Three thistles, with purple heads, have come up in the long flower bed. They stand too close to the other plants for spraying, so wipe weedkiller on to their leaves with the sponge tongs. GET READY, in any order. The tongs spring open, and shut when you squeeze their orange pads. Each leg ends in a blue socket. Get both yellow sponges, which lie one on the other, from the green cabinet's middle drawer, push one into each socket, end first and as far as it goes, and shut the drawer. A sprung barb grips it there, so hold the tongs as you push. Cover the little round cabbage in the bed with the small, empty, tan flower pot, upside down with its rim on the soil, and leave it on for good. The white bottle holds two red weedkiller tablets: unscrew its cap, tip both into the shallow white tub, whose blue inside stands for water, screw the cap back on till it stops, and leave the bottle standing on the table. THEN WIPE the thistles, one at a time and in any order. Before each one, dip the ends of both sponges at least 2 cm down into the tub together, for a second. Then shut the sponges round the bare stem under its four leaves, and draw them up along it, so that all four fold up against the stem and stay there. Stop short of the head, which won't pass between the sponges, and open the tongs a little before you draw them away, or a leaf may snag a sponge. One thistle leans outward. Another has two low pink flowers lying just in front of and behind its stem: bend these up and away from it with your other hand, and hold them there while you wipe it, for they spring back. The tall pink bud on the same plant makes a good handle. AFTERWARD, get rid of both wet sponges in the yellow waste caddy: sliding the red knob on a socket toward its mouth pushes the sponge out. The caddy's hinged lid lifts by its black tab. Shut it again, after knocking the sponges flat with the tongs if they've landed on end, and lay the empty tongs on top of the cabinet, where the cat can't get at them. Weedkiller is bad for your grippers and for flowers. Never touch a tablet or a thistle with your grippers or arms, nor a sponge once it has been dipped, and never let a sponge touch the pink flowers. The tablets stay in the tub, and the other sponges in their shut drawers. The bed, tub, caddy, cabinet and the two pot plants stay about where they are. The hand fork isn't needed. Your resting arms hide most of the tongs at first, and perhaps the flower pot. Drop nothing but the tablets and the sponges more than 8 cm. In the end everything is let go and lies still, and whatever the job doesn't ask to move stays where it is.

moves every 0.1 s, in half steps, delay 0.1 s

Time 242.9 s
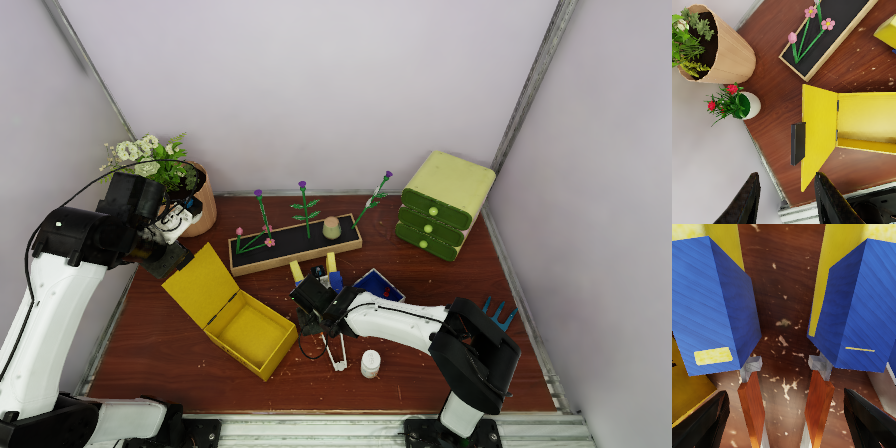C550 R487700347488588547596498528088 L412637350490587548578537450041

R500474500514498506500
R499472501527498511500
R499470501539498515500
R497470506545498518500
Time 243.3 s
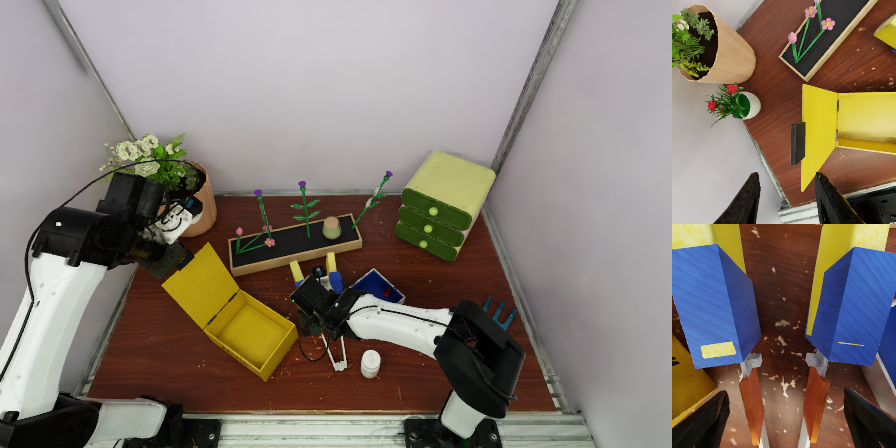C550 R488699346487584552596497528088 L412637350490587548578537450041

R491468514550498521500
R488466520553498521500
R487460521555498522500
R487456521556500524500
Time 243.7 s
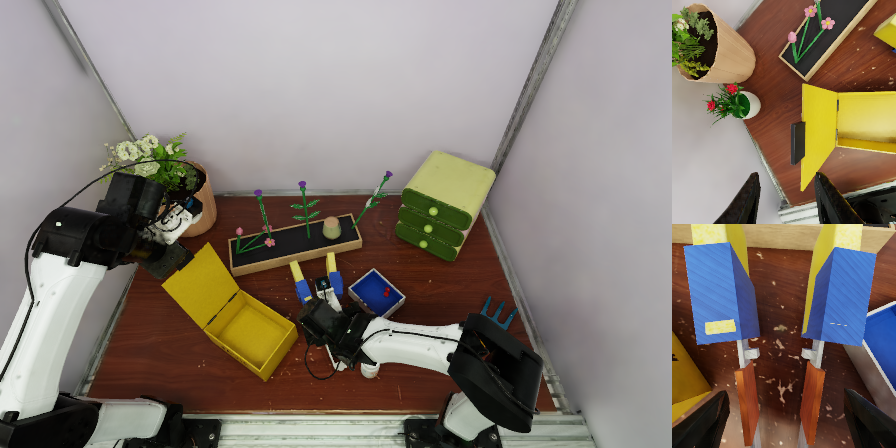C550 R489700345482572567595496530088 L412638350489587548578537450041

R487450521557500525500
R485448519559500527500
R485448519545500524500
R485450517532500519500
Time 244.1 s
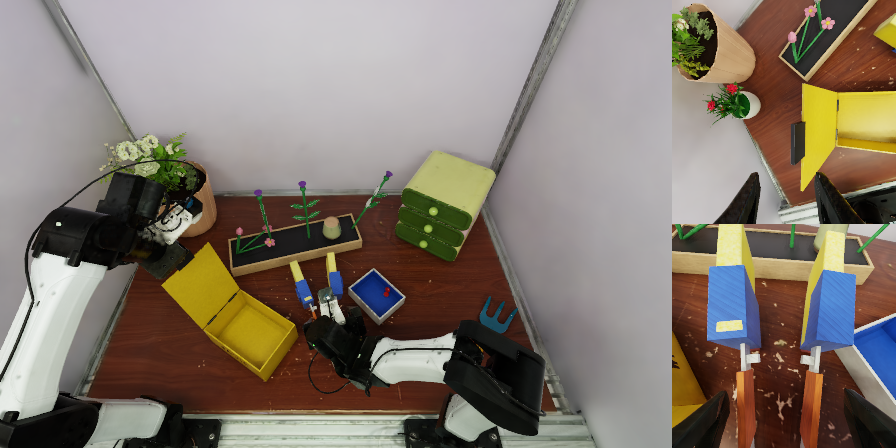C550 R489699345477556580595496530088 L412638350489587548578537450041

R487460515519502515500
R494476508513500507500
R497488503508500503500
R500492500506498503500
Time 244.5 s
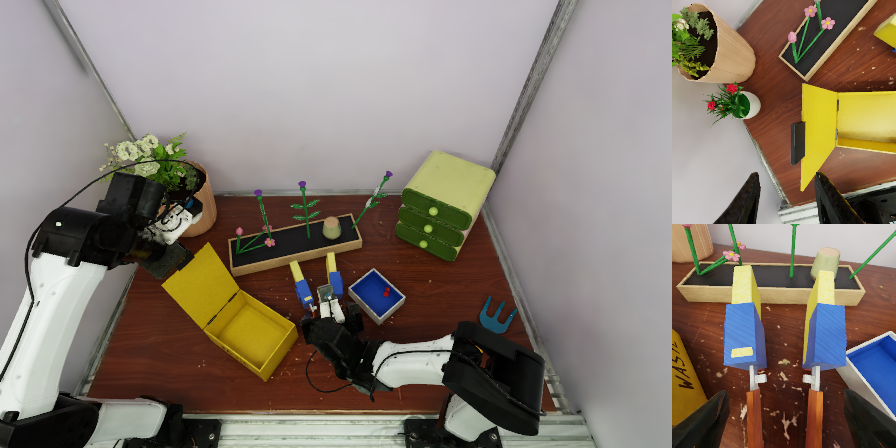C550 R487694348475546585596499529088 L412638350489587548578537450041

hold
hold
hold
hold
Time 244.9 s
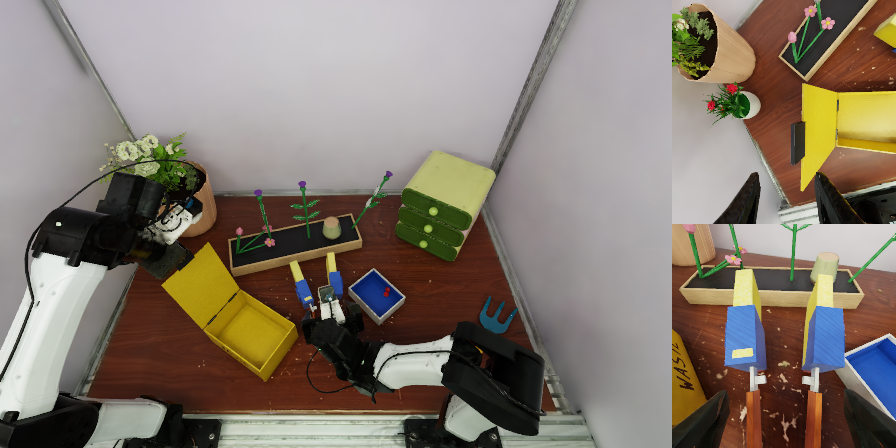C550 R487694347474545586595499530088 L412638350489587548578537450041

hold
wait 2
R498514507500502500500
R495526513
R494536517501502501500
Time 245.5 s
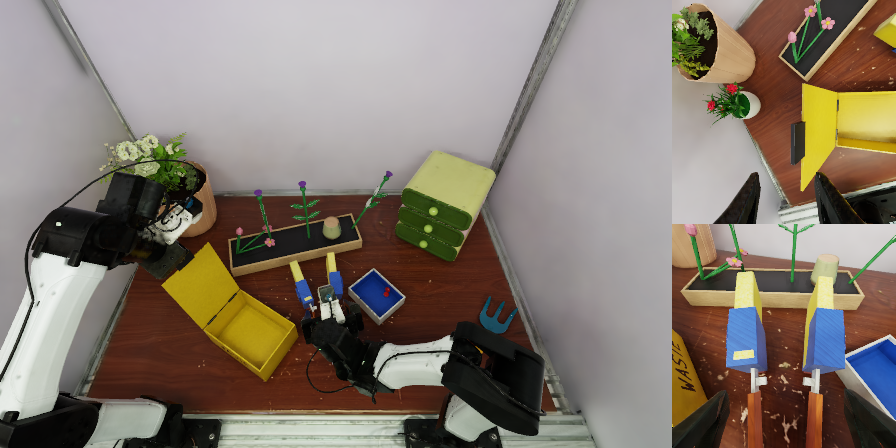C550 R487694348473544586595500530088 L412638350489587548578537450041

R497536517
R497528517
R495516518
R495516515501502504500
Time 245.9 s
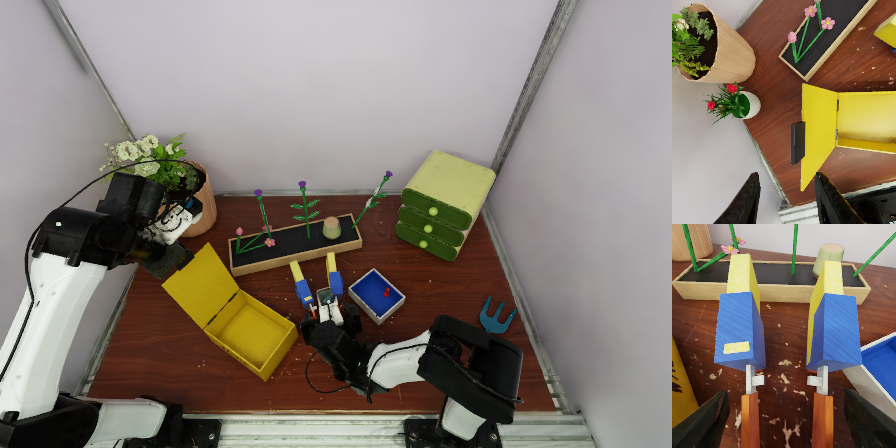C550 R487699349474544586596499529088 L412638350489587548578537450041

R495520513
R496518510
R497518511
R498518513
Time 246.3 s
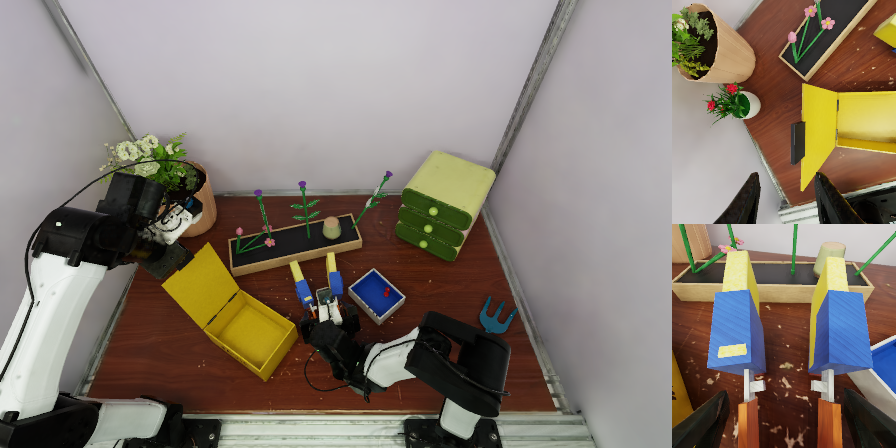C550 R486701350474543587596500529088 L412638350489587548578537450041

R500516511
R498514507
R497510506
R498510504
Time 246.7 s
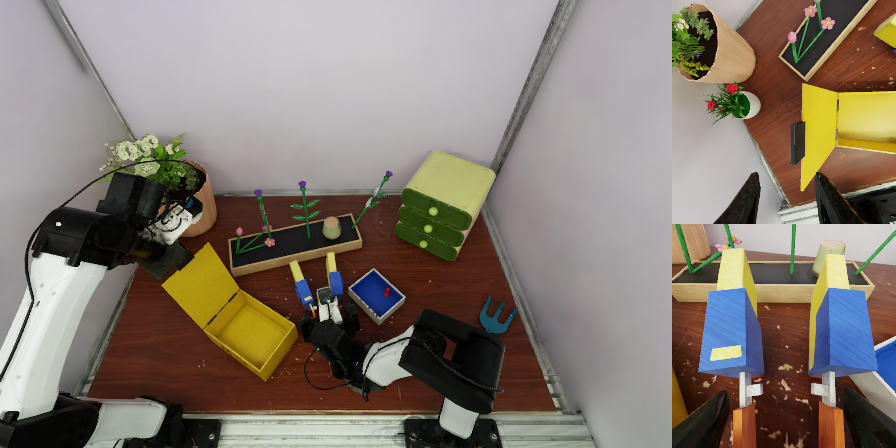C550 R486702351475542587596500528088 L412638350489587548578537450041

R498512504
R498512504496498498460
R500510503496500498460
R497504503499500499460
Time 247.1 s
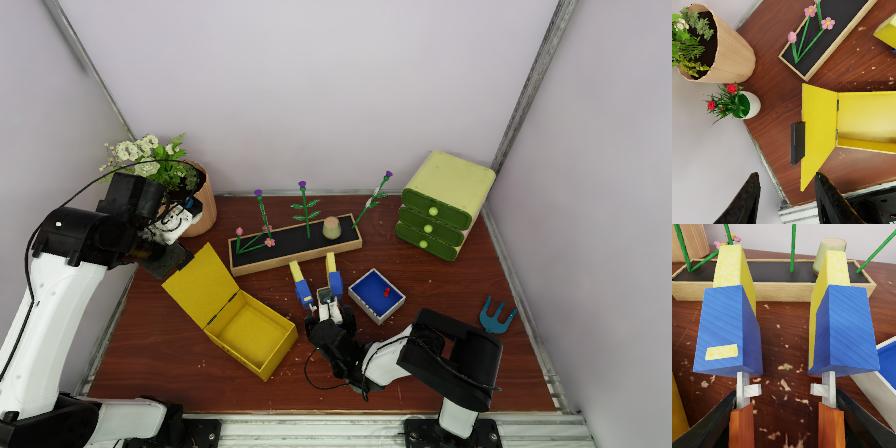C550 R486703352474543587596500528050 L412638350489587548578537450041

R499504501499500499460
R497504500499500499460
R500504500499500499469
R500504500499500499469
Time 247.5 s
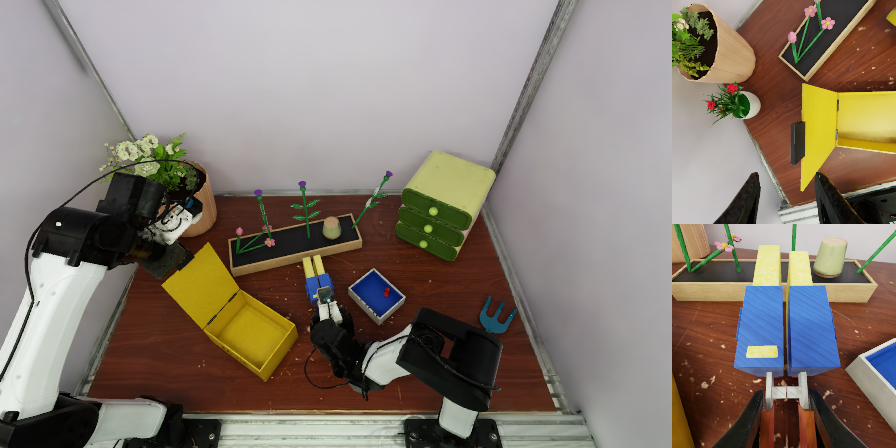C550 R486703352474543587596500528032 L412638350489587548578537450041

R500504500499500499469
hold
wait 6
R501466499
R501430499
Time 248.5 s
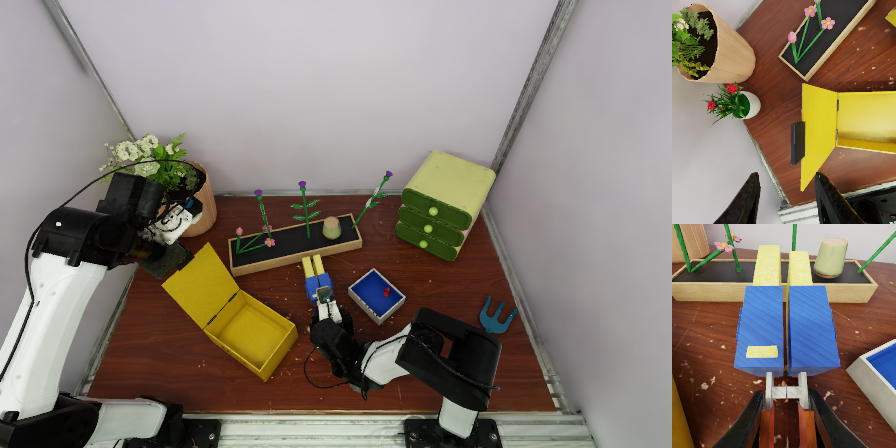C550 R485703352475543586596500528032 L412638350489587548578537450041

R507400499494500500490
R507372502493504507490
R518364505481510515490
R533376499469514516490
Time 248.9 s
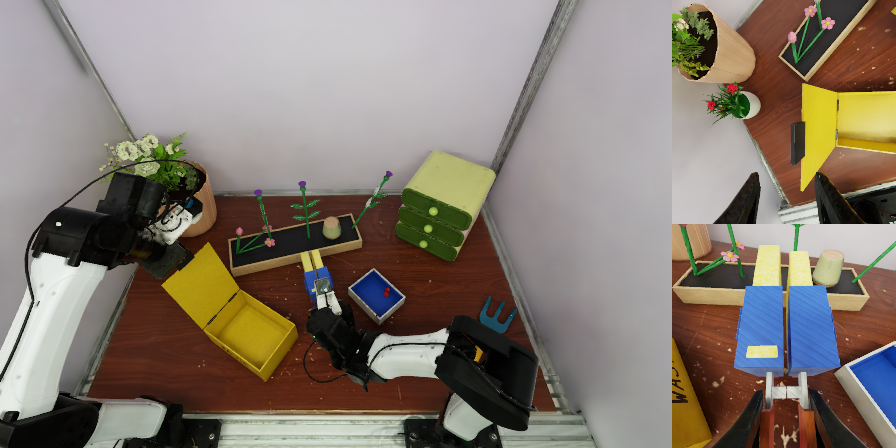C550 R486688352475550583596500529032 L412638350489587548578537450041

R550402491459518515490
R557420484452520513490
R556436477449520513490
R556440474450522514490
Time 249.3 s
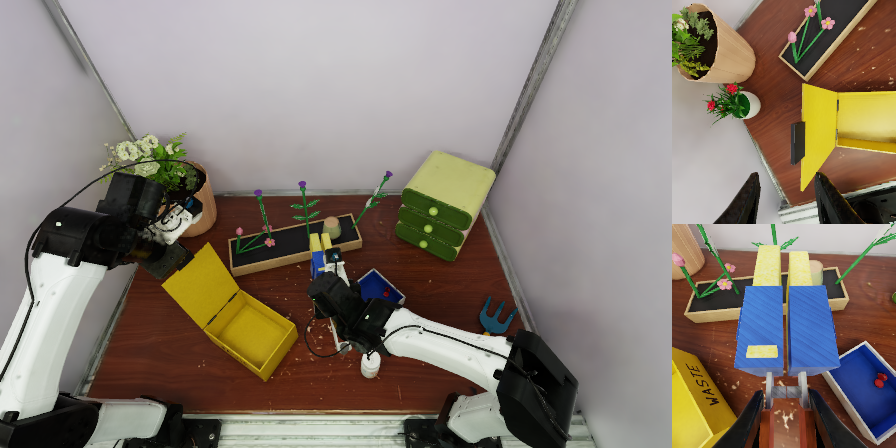C550 R492675353479566572598510518032 L412638350489587548578537450041

R552444473451524519490
R549446473456526520490
R543454476457528522490
R536462480457528522490
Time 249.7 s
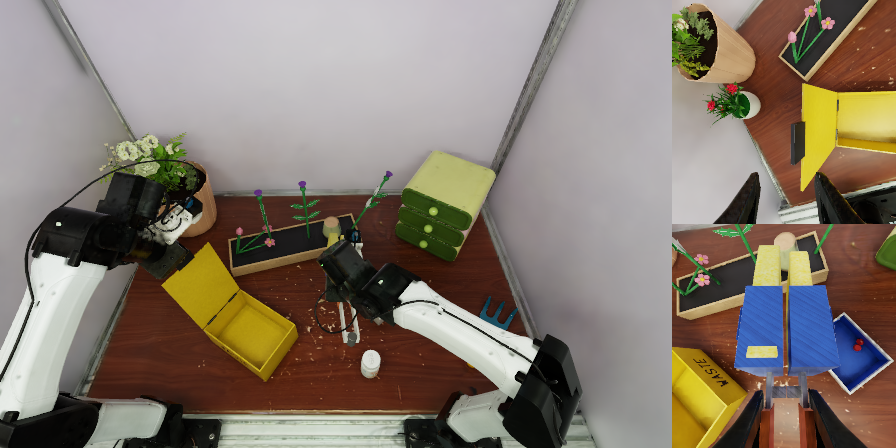C550 R500667351483581557598520501032 L412638350489587548578537450041

R531474484456528520490
R529478487457530522490
R527480485460530522490
R524480485461530523490
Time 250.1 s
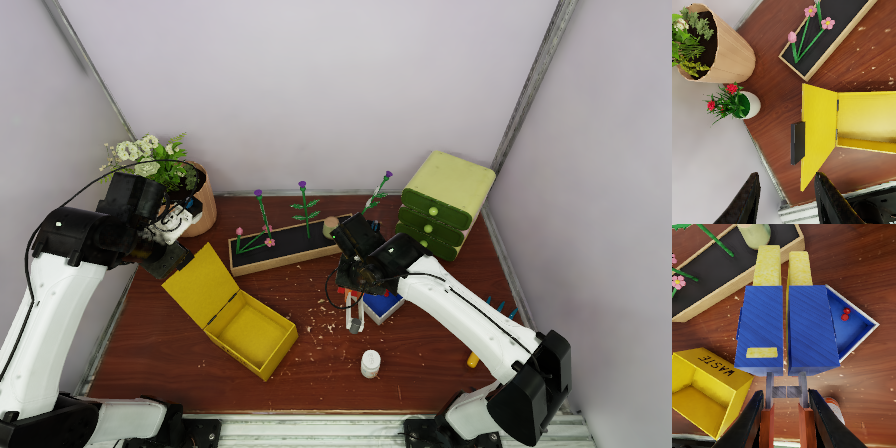C550 R506665351484591538595525480032 L412638350489587548578537450041

R522482485464530523490
R519486488464532523490
R520490486464532523490
R519492488466532522490
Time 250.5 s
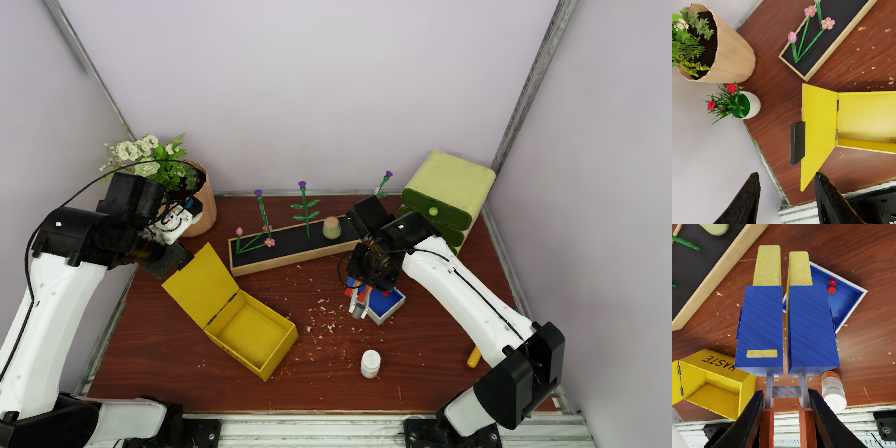C550 R511665350482596521587526459032 L412638350489587548578537450041

R512490489477524516490
R507488490480520517490
R506488492483520517490
R506490494483520517490
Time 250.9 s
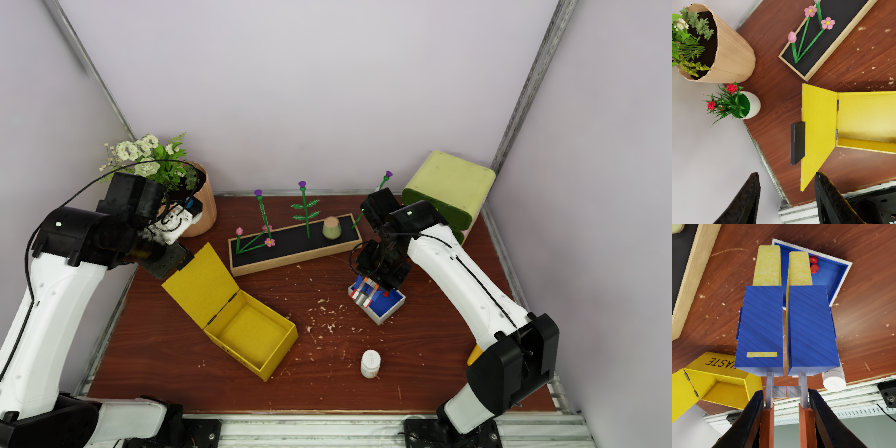C550 R515667349478597509579523444032 L412638350489587548578537450041

R503494503486516514490
R496494507488510511490
R493494510490508510490
R493492510494506508490
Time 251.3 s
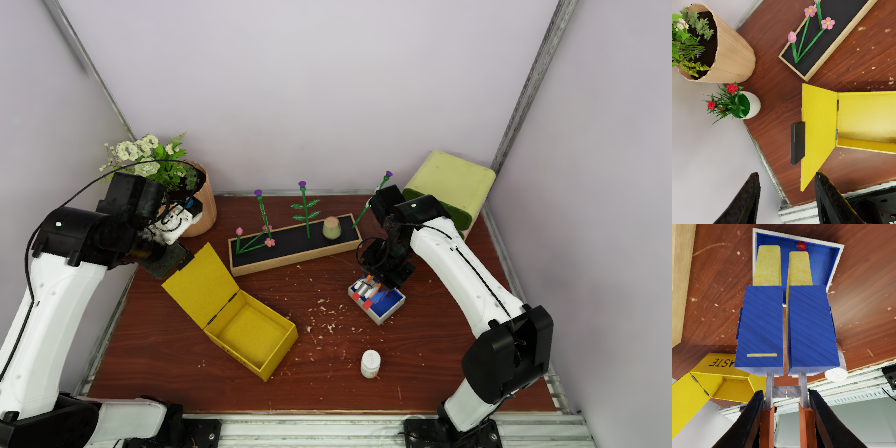C550 R516668350475597502574521436032 L412638350489587548578537450041

R494488506498504507490
R496486501501502507490
R494484500503500506490
R496482501504500504490
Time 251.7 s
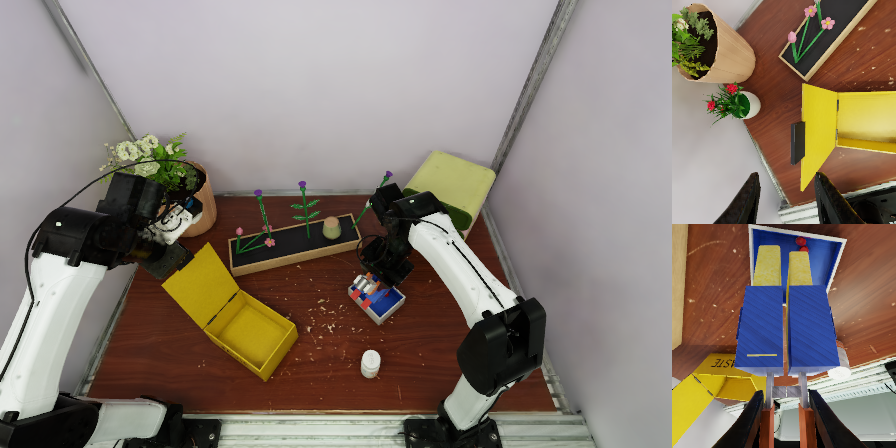C550 R516669350473596499573519434032 L412638350489587548578537450041

R496484501504500504490
R494484503506500503490
R496488501506500503490
R496490501
